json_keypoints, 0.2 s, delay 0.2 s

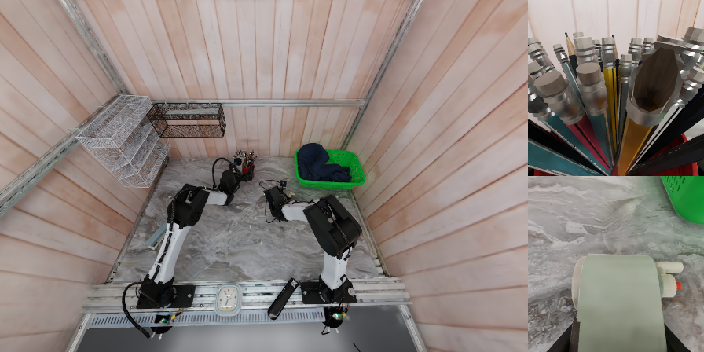R 403 -161 27, 68 -16 -71, -22 -98 0, 58. L 600 30 91, 91 -41 -3, -41 -91 0, 89. Camera -46 -59 799, 62 -1 -78, -2 -100 0
{"right": {"points": [321.1, -142.0, 112.3, 411.5, -123.0, 26.5, 394.4, -198.6, 26.7]}, "left": {"points": [490.3, 80.1, 93.8, 577.0, -19.3, 90.4, 622.2, 80.2, 90.8]}}

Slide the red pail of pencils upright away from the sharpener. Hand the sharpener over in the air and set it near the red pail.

{"right": {"points": [315.0, -140.4, 128.0, 401.0, -141.6, 42.3, 392.5, -177.9, 42.4]}, "left": {"points": [472.5, 93.3, 129.4, 568.5, 13.5, 131.8, 596.2, 76.5, 132.1]}}
